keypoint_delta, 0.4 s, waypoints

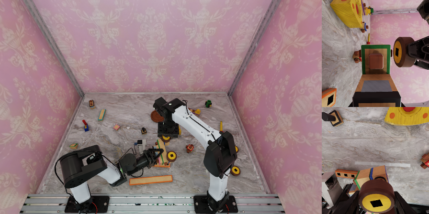R 20 715 393, -11 99 -1, 99 11 -2, 51. L -8 765 331, 86 10 51, 10 -99 2, 31. Camera 872, -1 77 64, 100 1 0

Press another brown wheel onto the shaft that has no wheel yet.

R504504500511502499491499498 L500500500499510500501490500
